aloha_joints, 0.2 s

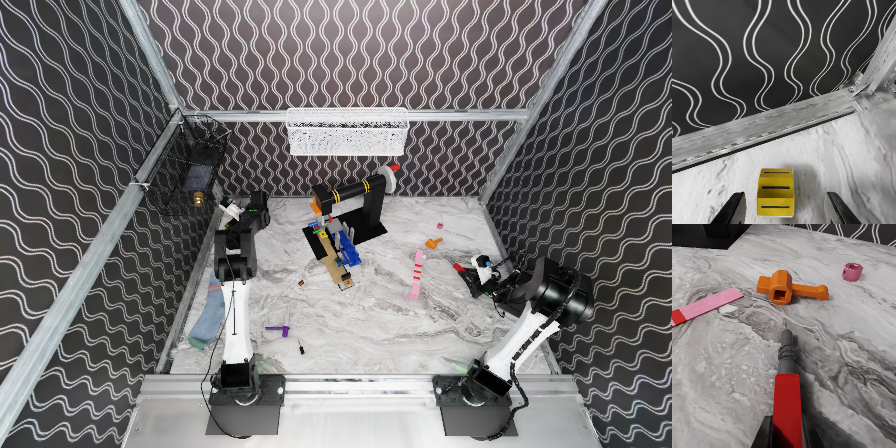R joints -35 117 37 32 -59 -44, 370 -390 13, 78 50 -38, 54 -84 2, 16. L joints 4 146 112 -17 -52 -46, 574 478 46, 32 82 -48, 94 -35 2, 48. Camera -125 62 900, 63 0 -78, 0 -100 0
[0.068, 2.554, 1.949, -0.295, -0.913, -0.811, 0.51, -0.618, 2.042, 0.654, 0.561, -1.028, -0.775, 0.17]

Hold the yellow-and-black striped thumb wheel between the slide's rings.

[0.085, 2.580, 1.951, -0.280, -0.880, -0.784, 0.51, -0.618, 2.042, 0.654, 0.561, -1.028, -0.775, 0.00]
